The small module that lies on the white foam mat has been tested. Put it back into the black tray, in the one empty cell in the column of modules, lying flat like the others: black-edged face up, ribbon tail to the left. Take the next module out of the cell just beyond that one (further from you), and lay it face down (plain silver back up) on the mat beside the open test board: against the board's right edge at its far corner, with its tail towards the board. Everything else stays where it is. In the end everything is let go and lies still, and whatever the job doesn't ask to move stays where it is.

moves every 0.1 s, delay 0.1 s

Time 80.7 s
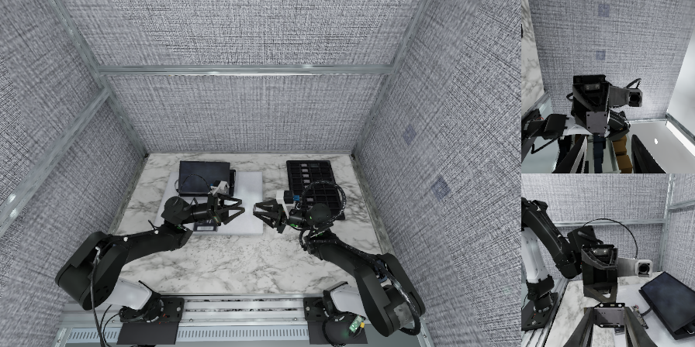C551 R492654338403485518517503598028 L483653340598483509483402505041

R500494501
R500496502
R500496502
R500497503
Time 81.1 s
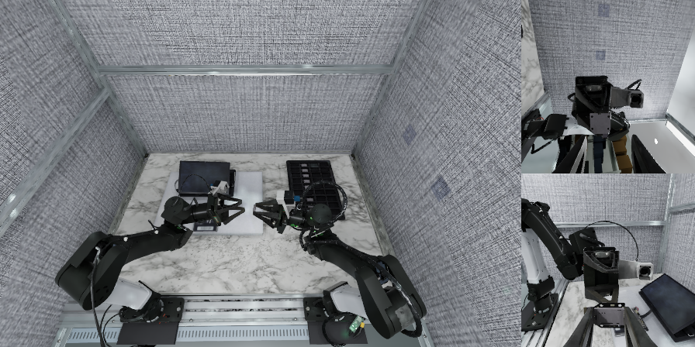C551 R492653338403484517517502598028 L483653340598483509482402505041

R500498502
hold
hold
hold
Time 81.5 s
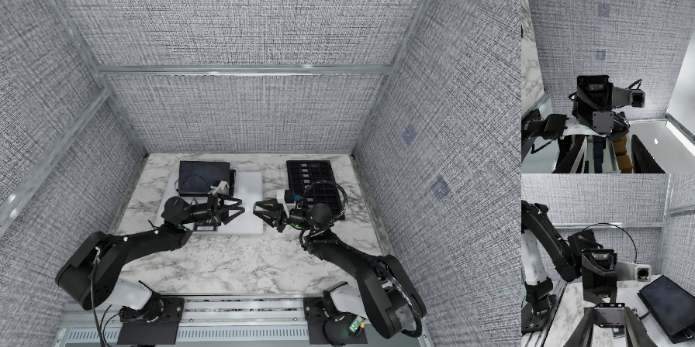C551 R492652338403484518518502598028 L483653340598483509482402505041

hold
L506503500
L512504500498500501500
L512505501
L510503503
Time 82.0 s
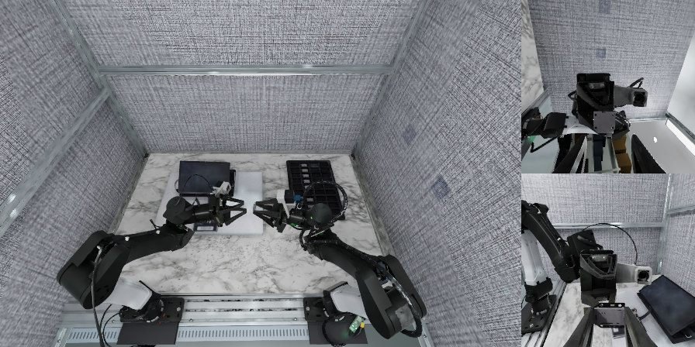C551 R492652338403484518518502598028 L485653339598483507483402506041

L509502504
L510501504
L510501503
L509502504
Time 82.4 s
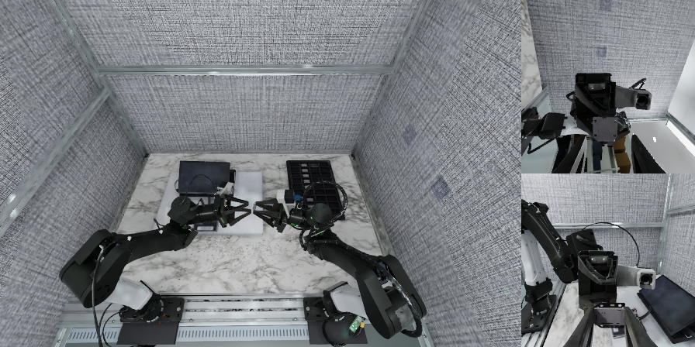C551 R492652338403484518518502598028 L488653338598483506483402507041

L506503504
L506503504
L507502504
L506502504
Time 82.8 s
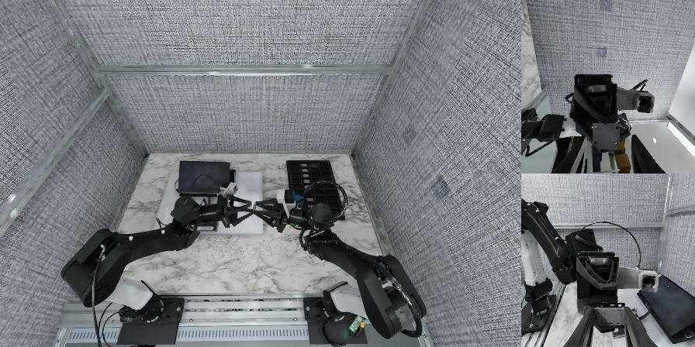C551 R492652338403483518518502598028 L490653338598484507483402508041

L503502504
L501503505
L500503504
L500503504
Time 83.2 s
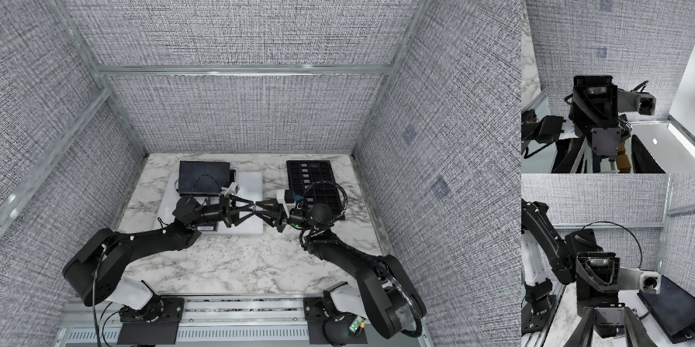C551 R492652338403483518518502598028 L492653338598484507483402508041

L500502503
L500502503
L500501502
hold
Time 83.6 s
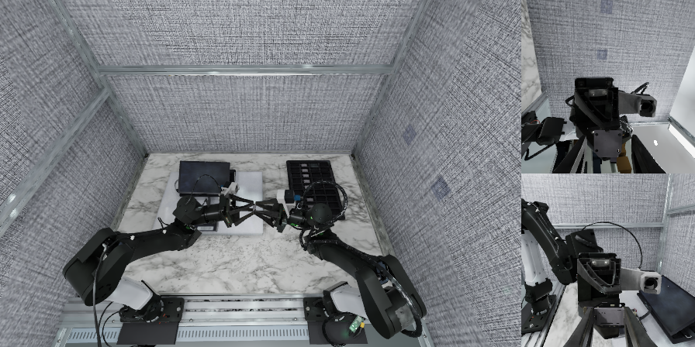C551 R492652338403483518518502598028 L492653339598484509483402507041

hold
hold
hold
L500500500500501500495
L500500500500501500495
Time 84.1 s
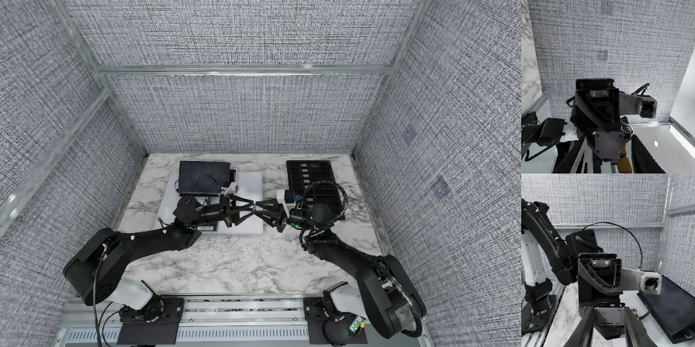C551 R492652338403483518518502598028 L492653339598484509484402507040

L500500500501501500492
L500499498501501500492
L500499498501501500492
L500499498501501500492
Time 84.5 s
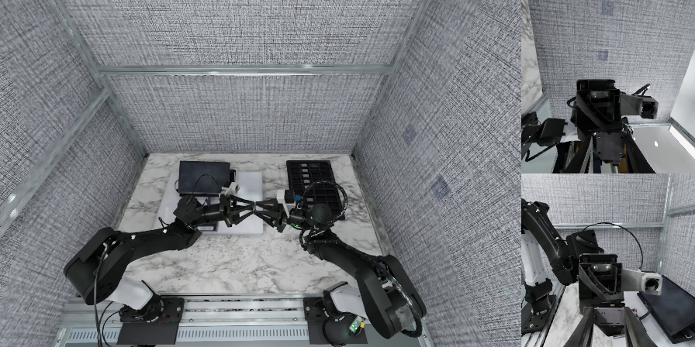C551 R492652338403483518518502598028 L492654339598484509484402507029

L500499499501500500492
L500500499500500500492
L499500499500500500492
L499500499500500500495
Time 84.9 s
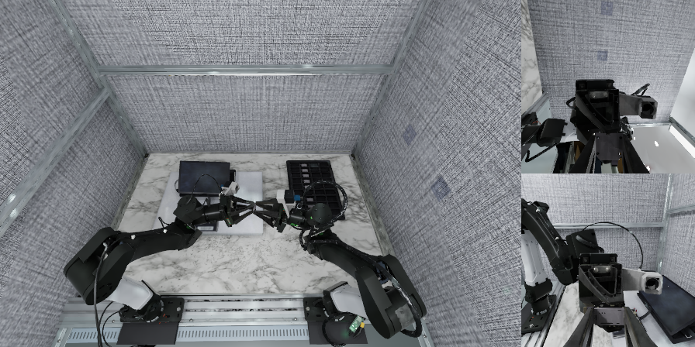C551 R492652338403483518518502598028 L492653339598484509484402507024

L499500499500500500495
L500500499500500500506
hold
hold
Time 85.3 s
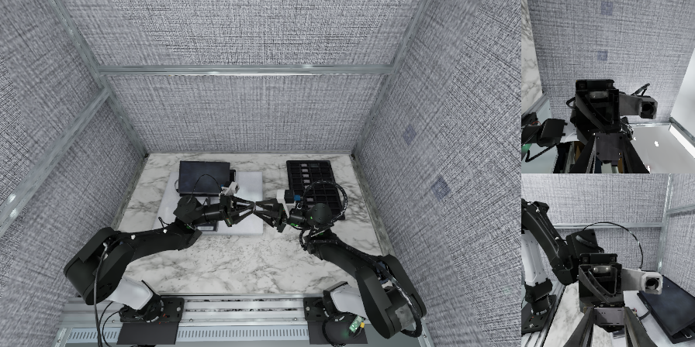C551 R492652338403483518518502598028 L492653339598484509484402507024

hold
R500500500500500500518
R500500500500500500518
R500500500500500499512
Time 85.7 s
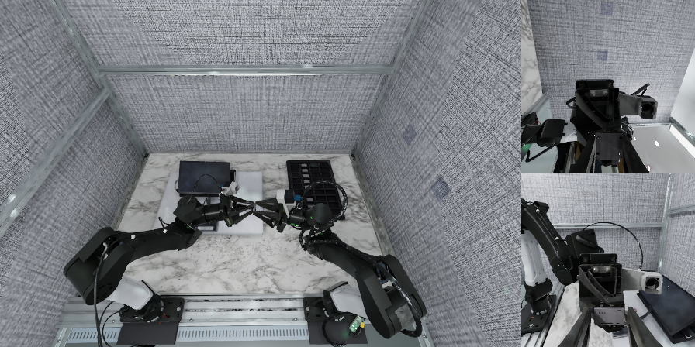C551 R492652338403483518518502598039 L492653339598484509484402507024

hold
hold
hold
R512495498 L485504503
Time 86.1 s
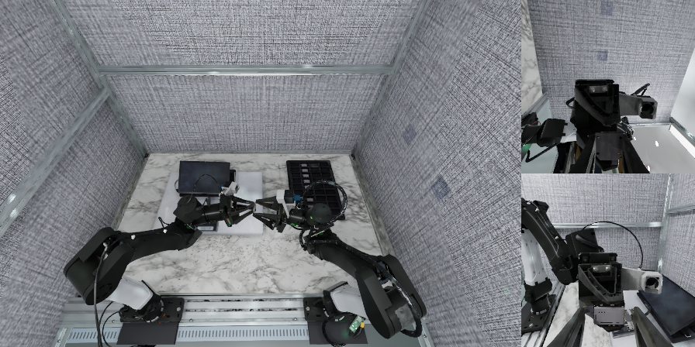C551 R492652338403484518518502598045 L492653339598484509484402507024

R523489496 L471507506
R522489495 L473506504
R523491493 L477503504506505502500
R523496492496497499500 L483502501512510505500
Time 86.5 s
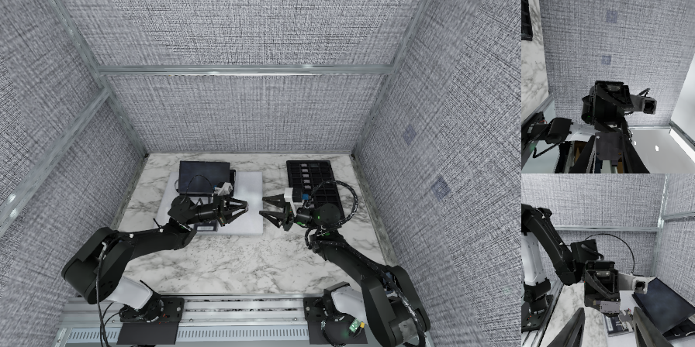C551 R497648338403483519520498598045 L485657342598487511486401508024

R519499494495497499500 L485507503517514509500
R511502494496497500500 L486512509519514512500
R503505494496497500500 L489519509518515514500
R501506496497498500500 L490528509516516516500
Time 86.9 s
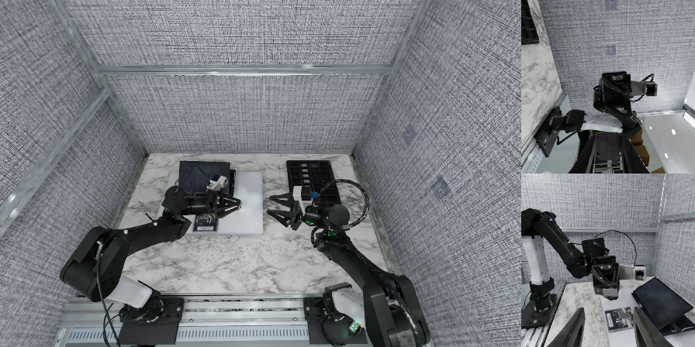C551 R502646337403483519520499598045 L480656344600491501491401495024

R501506497497499500500 L489534509514516517500
R502507498 L488536508513516518500
R502505499 L485540505512516518500
R501503499 L483542503512517519500
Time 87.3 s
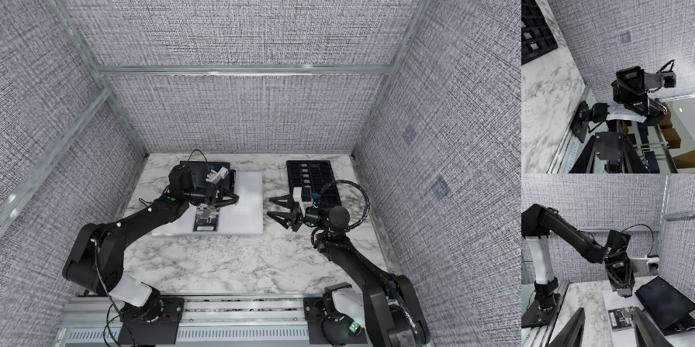C551 R502647336403483518518501598045 L478660350599508489505404472024

L479542503514518520500
L476540501515519520500
L474539500517520522500
L472539498518521523500
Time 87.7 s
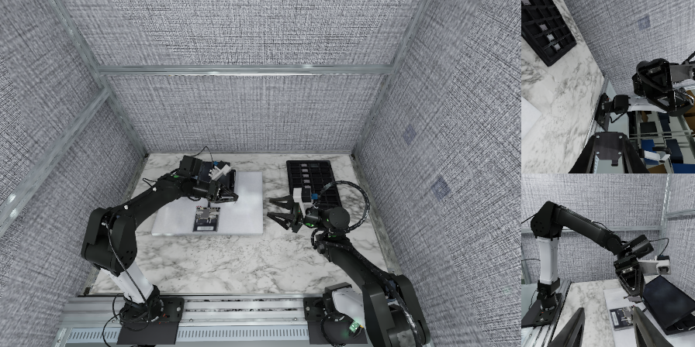C551 R502647336403483517517502598045 L476667356596523483514410458024

L471538496517522523500
L472536492514521522500
L474533490511519520500
L477529494510517519500
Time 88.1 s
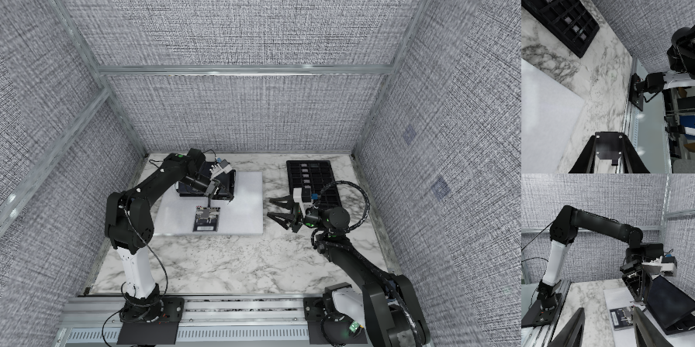C551 R502647336403483517517502598045 L470676360585547476521428435024

L479528500511515518500
L479528503511514518500
L479529503510513518500
L480529505510513518500
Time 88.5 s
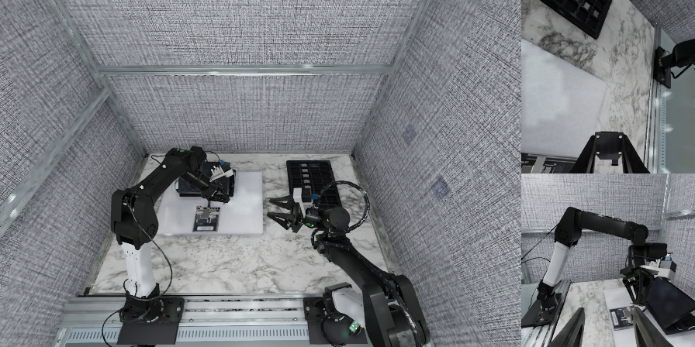C551 R502647336403483518517502598045 L465681362573564476521445419024

L482529505510513518500
L482529505511513518500
L483529506511513518500
L485529507512513518500
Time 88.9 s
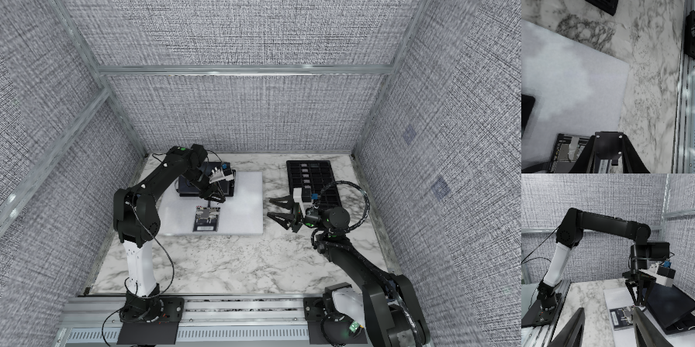C551 R502647336403483518517502598045 L460687366559578480519463409024

L486531509512513518500
L486532509512512517500
L488529505507509514500
L489528503505508513500
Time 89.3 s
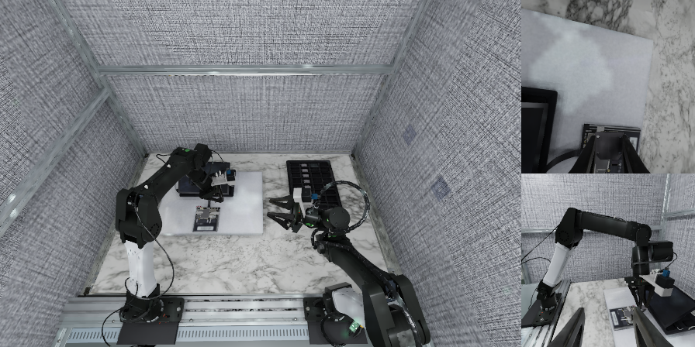C551 R502647336403483518517502598045 L457693370544589489512482402024

L491523503505507511500
L492523501504506510500
L492522499503505509500
L493516498501504507500
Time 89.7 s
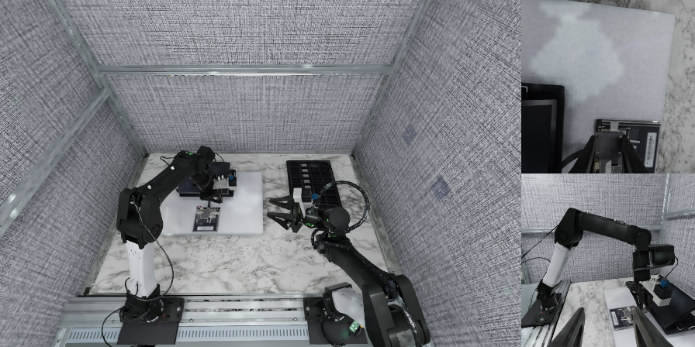C551 R502647336403483518517502598045 L455698372535593494506492401024

L494513499502504507500
L495512498502504507500
L495514497502504507500
L495512496501503506500
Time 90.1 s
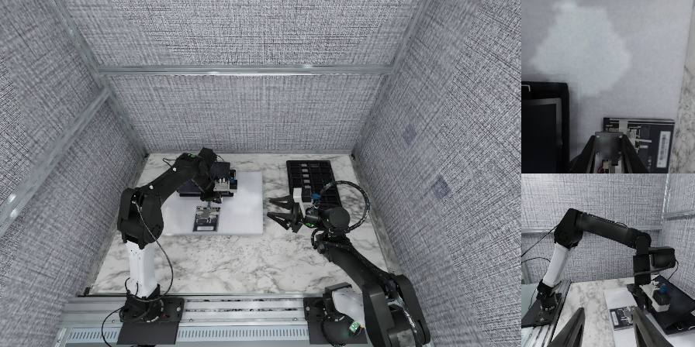C551 R502647336403483518517502598045 L454702374530595498502497400024

L496507496500502505500
L496504495499501503500
L497503493498500502500
L497502492497500502500
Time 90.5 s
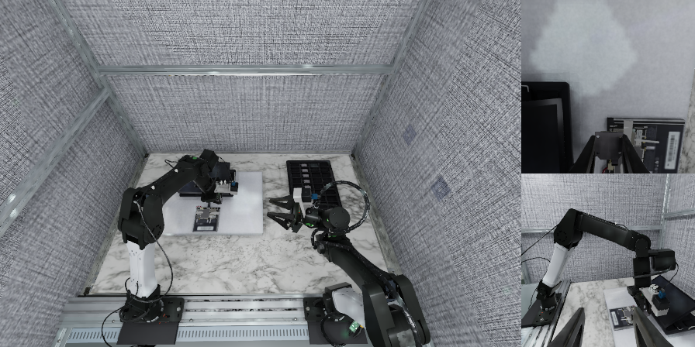C551 R502647336403483518517502598045 L454704375527596501500501400024

L497502492496499502500
L498500493497499502500
L498500493497499501500
L499500495
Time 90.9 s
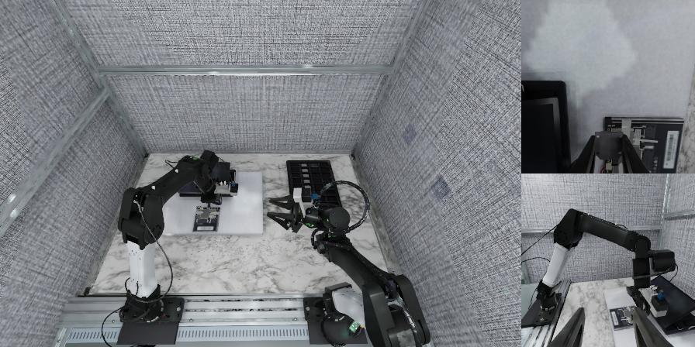C551 R502647336403483518517502598045 L454704374526597500500500400024

L499499497
L499499498
hold
hold
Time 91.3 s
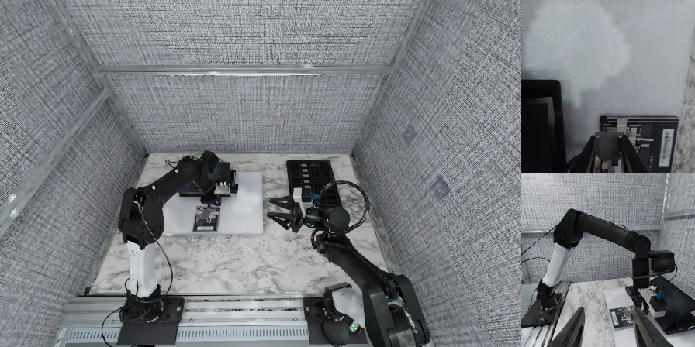C551 R502647336403483518517502598045 L453704372525597498500498400024

hold
hold
L511508501
L520515500500499500500
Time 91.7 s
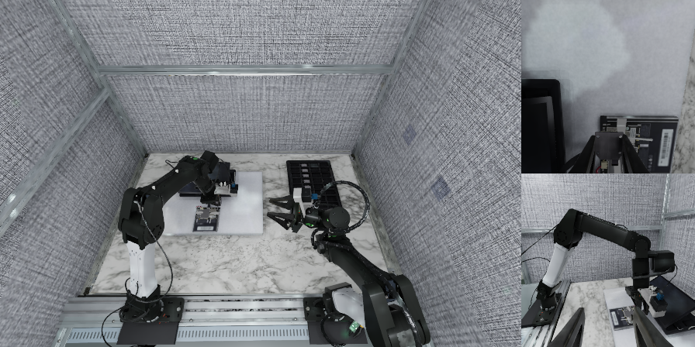C551 R502647336403483518517502598045 L453704372525597497500497400024

L521516501
L515520502
L505523504
L500529504
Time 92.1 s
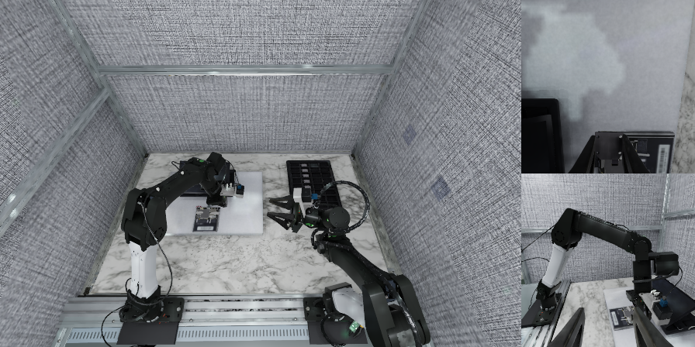C551 R502647336403483518517502598045 L460705371526596499499499400024

L499532504
L499533504
L499531504
L499526505
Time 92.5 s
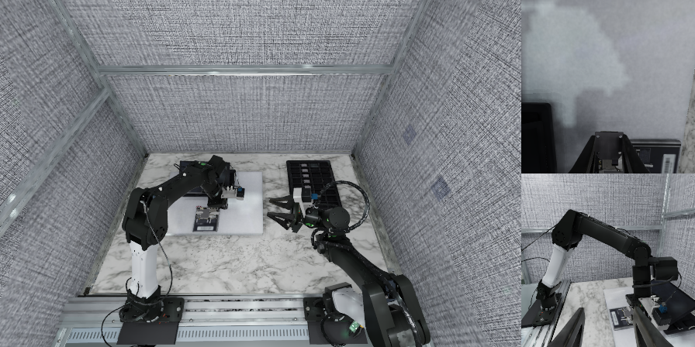C551 R502647336403483518517502598045 L460709371526596498500498400024

L499524505
L499524505
L498523503
L498524502
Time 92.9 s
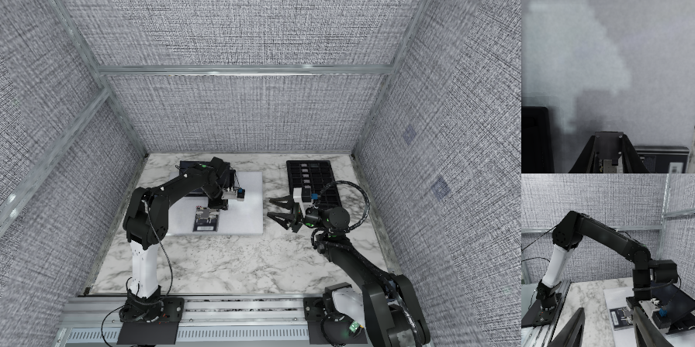C551 R502647336403483518517502598045 L460711371527596499500499400024

L498523502
L498524503
L498524503
L498523502
